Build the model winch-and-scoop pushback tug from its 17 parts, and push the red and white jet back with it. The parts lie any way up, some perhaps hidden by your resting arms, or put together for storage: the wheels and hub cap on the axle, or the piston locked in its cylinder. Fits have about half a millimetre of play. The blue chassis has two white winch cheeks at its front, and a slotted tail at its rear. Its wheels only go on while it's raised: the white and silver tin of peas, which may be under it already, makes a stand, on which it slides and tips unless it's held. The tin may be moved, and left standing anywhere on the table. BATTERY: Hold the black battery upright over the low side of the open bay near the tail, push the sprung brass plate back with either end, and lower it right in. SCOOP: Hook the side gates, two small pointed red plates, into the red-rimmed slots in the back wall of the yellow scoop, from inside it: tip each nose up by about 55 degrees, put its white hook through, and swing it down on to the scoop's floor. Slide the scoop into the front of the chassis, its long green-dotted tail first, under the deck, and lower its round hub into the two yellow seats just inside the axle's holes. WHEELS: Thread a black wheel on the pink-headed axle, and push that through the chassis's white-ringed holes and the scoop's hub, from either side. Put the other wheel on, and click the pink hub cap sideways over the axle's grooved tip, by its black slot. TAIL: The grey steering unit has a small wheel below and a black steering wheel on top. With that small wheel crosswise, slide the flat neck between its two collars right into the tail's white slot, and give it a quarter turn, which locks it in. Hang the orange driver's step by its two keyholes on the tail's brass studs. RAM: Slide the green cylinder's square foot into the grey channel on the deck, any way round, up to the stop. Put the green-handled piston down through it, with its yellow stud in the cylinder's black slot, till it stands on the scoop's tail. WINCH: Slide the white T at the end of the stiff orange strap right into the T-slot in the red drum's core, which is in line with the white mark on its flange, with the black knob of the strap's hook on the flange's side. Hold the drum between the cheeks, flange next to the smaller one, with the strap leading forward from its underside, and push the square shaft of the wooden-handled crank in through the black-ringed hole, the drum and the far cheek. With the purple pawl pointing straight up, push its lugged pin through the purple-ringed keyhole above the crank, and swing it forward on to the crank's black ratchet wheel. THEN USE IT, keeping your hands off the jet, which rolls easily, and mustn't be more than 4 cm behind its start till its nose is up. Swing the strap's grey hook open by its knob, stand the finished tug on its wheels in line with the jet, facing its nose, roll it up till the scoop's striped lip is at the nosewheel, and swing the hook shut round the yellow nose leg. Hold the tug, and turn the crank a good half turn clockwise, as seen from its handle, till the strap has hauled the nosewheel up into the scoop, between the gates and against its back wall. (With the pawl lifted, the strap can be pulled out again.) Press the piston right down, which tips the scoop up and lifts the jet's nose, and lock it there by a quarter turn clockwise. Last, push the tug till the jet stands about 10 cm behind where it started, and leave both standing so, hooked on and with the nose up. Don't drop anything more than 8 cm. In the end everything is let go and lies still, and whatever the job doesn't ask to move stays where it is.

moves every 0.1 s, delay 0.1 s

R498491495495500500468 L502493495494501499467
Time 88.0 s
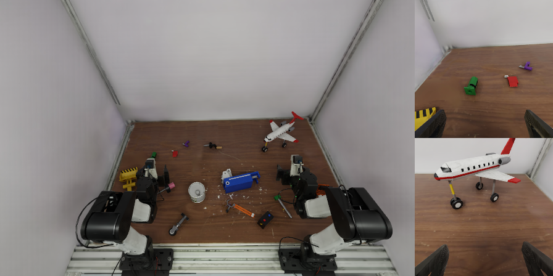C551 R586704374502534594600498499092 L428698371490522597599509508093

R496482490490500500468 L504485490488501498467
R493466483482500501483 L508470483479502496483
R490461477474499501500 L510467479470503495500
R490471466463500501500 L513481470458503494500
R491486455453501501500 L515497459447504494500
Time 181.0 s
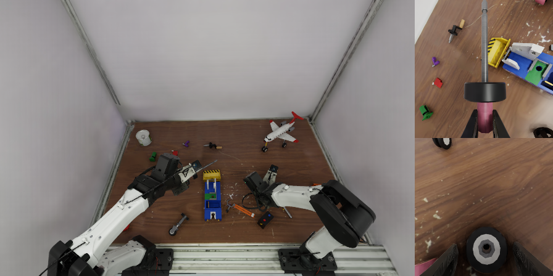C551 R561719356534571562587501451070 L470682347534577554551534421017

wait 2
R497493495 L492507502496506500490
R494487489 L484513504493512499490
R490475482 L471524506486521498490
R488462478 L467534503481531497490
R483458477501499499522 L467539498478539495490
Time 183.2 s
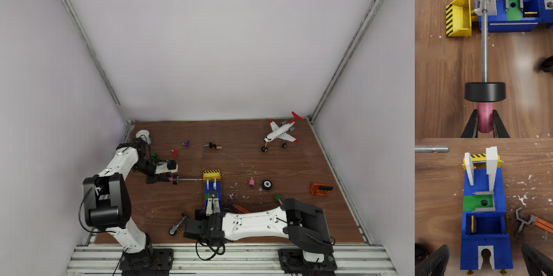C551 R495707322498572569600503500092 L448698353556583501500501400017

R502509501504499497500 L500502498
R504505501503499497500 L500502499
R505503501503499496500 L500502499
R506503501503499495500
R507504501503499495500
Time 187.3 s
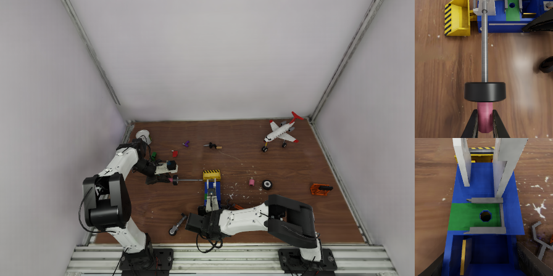C551 R496718330499570572600500502072 L448698352556583500500500400017

R499499500500500501492
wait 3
R499495500 L500509500
R499491500 L500517500
R500488500 L500521500
R500486500 L499519503
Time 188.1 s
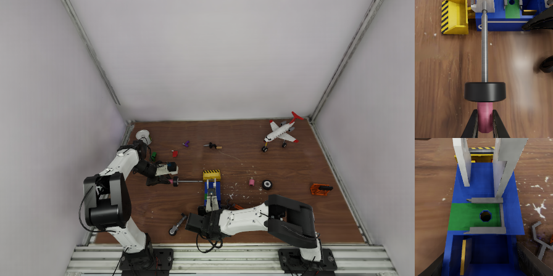C551 R496718330499570572600500502072 L448701351556583499500499400017

R500485500 L499513505
R500482500 L499510506
R500479499 L499508504
R500477499500500500490 L499509503
R499474499 L500509502
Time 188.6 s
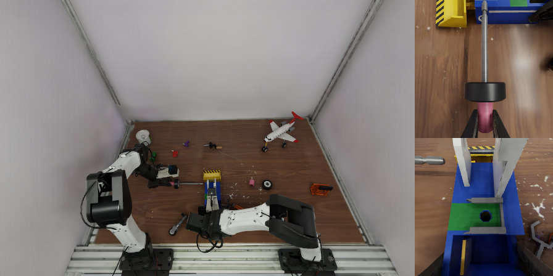C551 R496717329499571570600499502072 L448707351556583499500499400017

R498472500501501501490 L500509502
R498472501 L500507502
R497473502502501503490 L499504503
R497475503503501503490 L499502503
R496475504504501504490 L499501502
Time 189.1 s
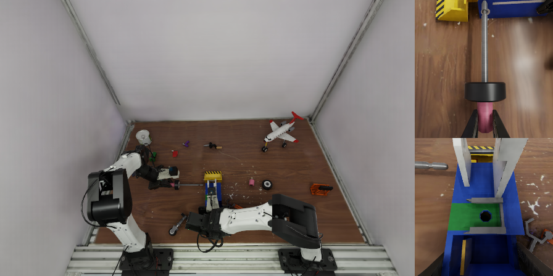C551 R497716328500574568600497503072 L448709351556583500500499400017

R495475505505501504490
R495476505505501504490
R495478505504501503490
R496483505504501503490
R499490504504501501490
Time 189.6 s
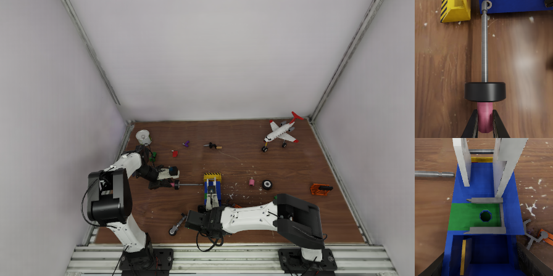C551 R495711328498573568600500503072 L448709352556583500500500400017

R501496503503501500490
R502499503503501499490
R501499502
hold
hold
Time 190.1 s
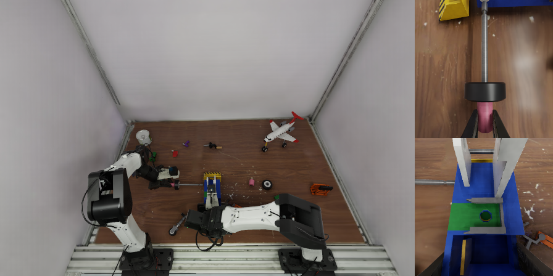C551 R496710329498571570600500502072 L448709352556583500500500400017

hold
hold
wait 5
L501501501499500499490
L502501502499500498490
L505501502
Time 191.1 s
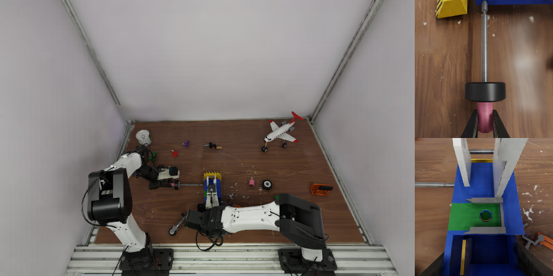C551 R496710330499571571600500502072 L448710352556583499500499400017

L508498503
L507496503
L506496503
L505496502
L504496502
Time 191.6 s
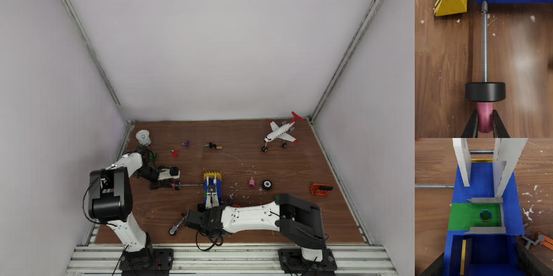C551 R496710330499571571600500502072 L448711352556583499500498400017

L505496502
L505496502
L504496502
L503496502
L502496502
L502496502
